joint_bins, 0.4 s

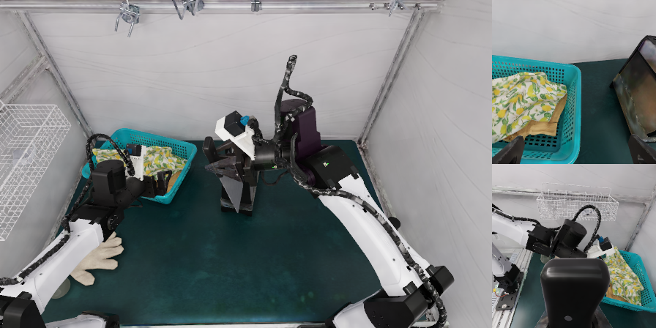R joints 31 84 101 -37 -51 -21, 254 14 443, 9 97 -22, 99 -8 7, 30. L joints -10 72 50 -2 8 -3, 398 211 232, 87 -28 -41, -26 -96 11, 92. Camera -127 -46 878, 65 -1 -76, -2 -100 1

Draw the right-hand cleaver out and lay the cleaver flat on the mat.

154 137 138 94 157 90 0 139 127 128 127 140 132 255
